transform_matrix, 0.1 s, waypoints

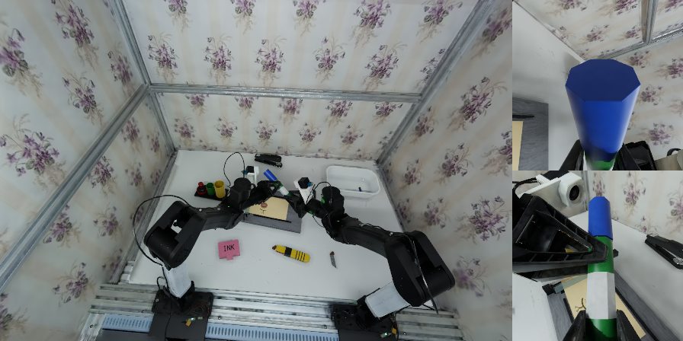R 367 -45 171, 58 76 -28, 79 -62 -6, 24. L 398 5 192, 62 -77 -14, -20 -33 92, 28. Camera -127 58 889, 65 4 -76, 7 -100 1
right matrix: 0.217 0.786 0.579 0.367 0.189 -0.616 0.765 -0.045 0.958 -0.057 -0.282 0.171; gripper: 0.024
left matrix: 0.756 -0.199 0.624 0.398 0.547 -0.332 -0.768 0.005 0.361 0.922 -0.142 0.192; gripper: 0.028

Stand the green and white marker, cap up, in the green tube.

right matrix: 0.220 0.784 0.580 0.367 0.187 -0.617 0.764 -0.046 0.957 -0.060 -0.282 0.171; gripper: 0.013
left matrix: 0.754 -0.207 0.624 0.398 0.543 -0.340 -0.768 0.005 0.371 0.917 -0.144 0.193; gripper: 0.012
